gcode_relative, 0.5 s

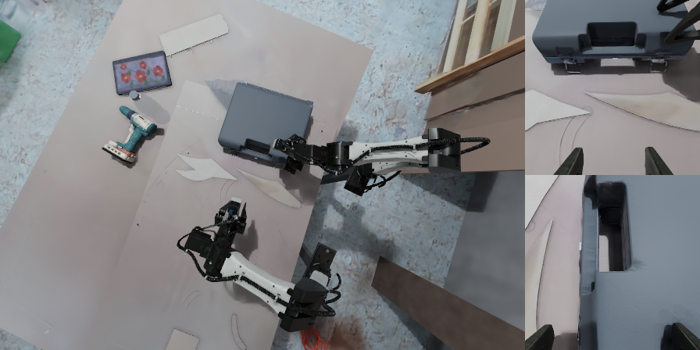R 337 -124 102, 67 9 -73, 14 -99 0, 89. L 399 122 164, 13 -81 -57, -99 -15 -1, 45. Camera 337 56 938, 4 -8 -100, -90 -45 0

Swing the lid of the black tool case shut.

T1 G91 G1 X0.2 Y-0.6 Z0.6 A0.1 B0.0 C0.0 S87.8
T2 G91 G1 X0.2 Y0.4 Z-0.1 A0.0 B0.0 C0.0 S44.5
